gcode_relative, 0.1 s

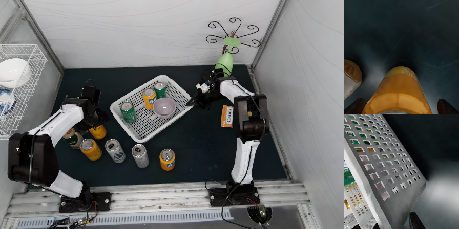R 414 -153 90, 10 73 -68, -15 -66 -73, 21. L 321 298 89, 26 19 -95, 54 -84 -2, 81. Camera -151 -40 892, 54 -2 -84, -4 -100 0

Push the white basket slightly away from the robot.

T1 G91 G1 X0.0 Y0.0 Z0.0 A0.0 B0.0 C0.0 S0.0
T2 G91 G1 X-0.8 Y-11.2 Z15.4 A-1.0 B-0.2 C0.5 S81.7
